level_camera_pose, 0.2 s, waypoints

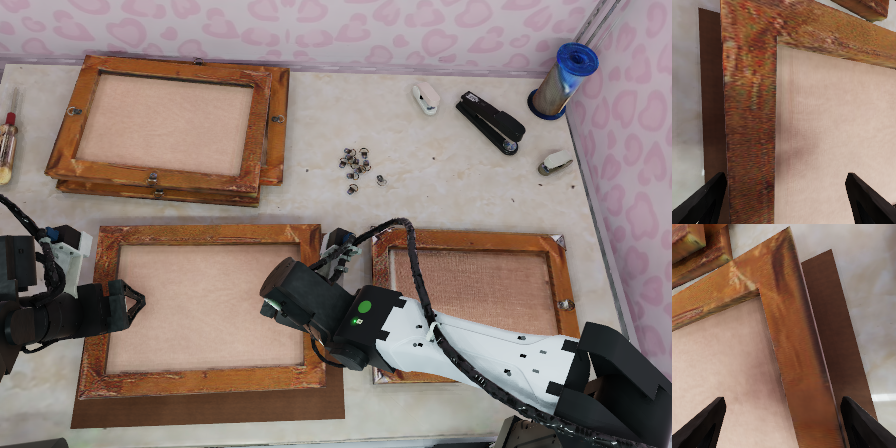R 17 779 251, -24 85 47, 91 36 -19, 89. L -256 779 231, 35 85 39, 91 -40 5, 91. Camera 863, 8 90 43, 100 -9 0
R504695313476585547591536481089 L436695308535585539591460505091

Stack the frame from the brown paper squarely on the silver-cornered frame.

R501677314464579550587548486088 L455682310551577539585447494090
